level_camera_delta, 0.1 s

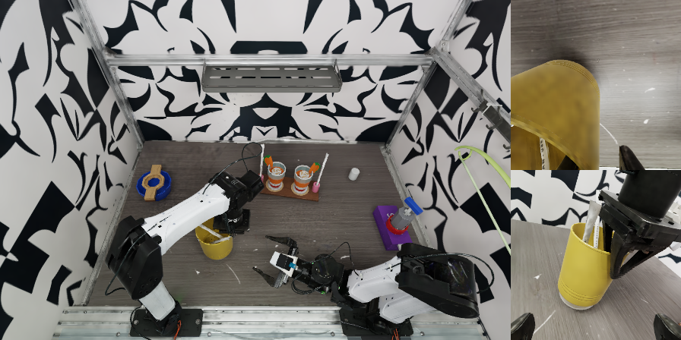R 32 738 299, -90 6 43, 38 -34 86, 90. L -63 749 377, -5 100 7, 100 6 -4, 30. Camera 883, 1 77 64, 100 -1 0

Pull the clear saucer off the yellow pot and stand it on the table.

R500500500500500500501 L498498499500498499501
